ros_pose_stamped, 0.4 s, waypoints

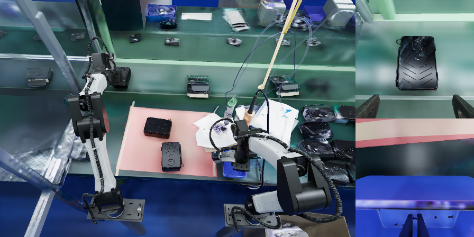R 192 -216 15, -1 -1 -100, 100 -7 -1, 6. L 593 364 102, 71 0 -71, -1 -100 0, 93. Camera -164 23 891, 56 2 -83, 5 -100 1
right_pose: {position: {x: 0.1919, y: -0.2157, z: 0.0151}, orientation: {x: 0.731, y: 0.682, z: -0.006, w: 0.001}}
right_gripper: {position: 0.0064}
left_pose: {position: {x: 0.5929, y: 0.3644, z: 0.1017}, orientation: {x: -0.923, y: 0.004, z: -0.384, w: 0.000}}
left_gripper: {position: 0.0933}

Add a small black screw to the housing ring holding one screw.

right_pose: {position: {x: 0.1891, y: -0.2152, z: 0.0449}, orientation: {x: 0.731, y: 0.682, z: -0.011, w: -0.003}}
right_gripper: {position: 0.0000}
left_pose: {position: {x: 0.5929, y: 0.3644, z: 0.0995}, orientation: {x: -0.924, y: 0.004, z: -0.382, w: 0.000}}
left_gripper: {position: 0.0940}
